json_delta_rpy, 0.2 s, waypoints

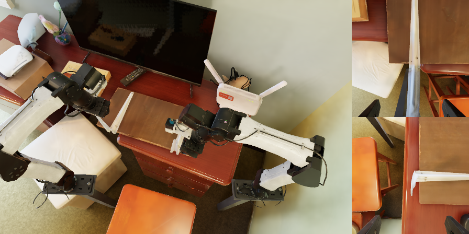R 125 -83 220, 10 38 -92, 95 -31 -2, 76. L 252 264 222, 26 -5 -97, -29 -96 -3, 76. Camera -163 -42 962, 47 0 -88, 3 -100 1

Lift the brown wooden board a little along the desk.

{"right": {"position": {"x": 3.8, "y": 8.8, "z": 5.9}, "rotation": {"roll": 1.0, "pitch": -1.5, "yaw": 0.6}}, "left": {"position": {"x": -4.7, "y": -1.7, "z": 3.5}, "rotation": {"roll": -1.9, "pitch": -0.7, "yaw": -0.4}}}
